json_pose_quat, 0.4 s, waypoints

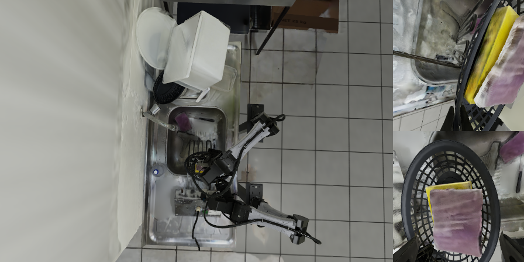R 284 8 344, 25 4 -97, -17 -98 -8, 90. L 225 88 286, 24 -59 -77, 25 -73 64, 5. Camera 345 -62 1480, 0 -8 -100, -100 -4 0
{"right": {"position": [0.284, 0.008, 0.344], "rotation": [0.029, -0.988, 0.088, -0.122], "gripper": 0.090}, "left": {"position": [0.225, 0.088, 0.286], "rotation": [0.333, 0.926, 0.159, 0.073], "gripper": 0.005}}

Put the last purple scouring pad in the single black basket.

{"right": {"position": [0.324, -0.129, 0.332], "rotation": [-0.018, -0.966, 0.197, -0.167], "gripper": 0.091}, "left": {"position": [0.225, 0.088, 0.285], "rotation": [0.333, 0.926, 0.159, 0.074], "gripper": 0.000}}
